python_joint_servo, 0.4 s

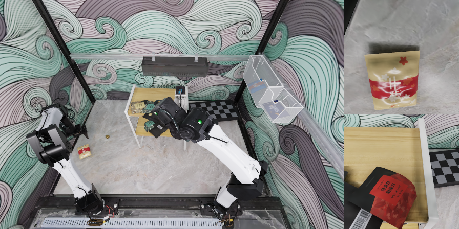R joints 57 92 120 -79 48 42, 281 -92 407, 86 -4 -51, -4 -100 1, 90. L joints 30 120 104 -80 2 -1, 325 491 93, -10 -7 -99, 53 -85 1, 90. Camera -133 -61 873, 65 0 -76, 0 -100 0
right.servo_j([0.996, 1.599, 2.102, -1.382, 0.844, 0.729])
right.gripper.move(0.090)
left.servo_j([0.525, 2.101, 1.815, -1.404, 0.028, -0.016])
left.gripper.move(0.090)

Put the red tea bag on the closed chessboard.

right.servo_j([1.025, 1.681, 2.221, -1.472, 0.899, 0.795])
left.servo_j([0.533, 2.151, 1.841, -1.449, 0.017, -0.010])
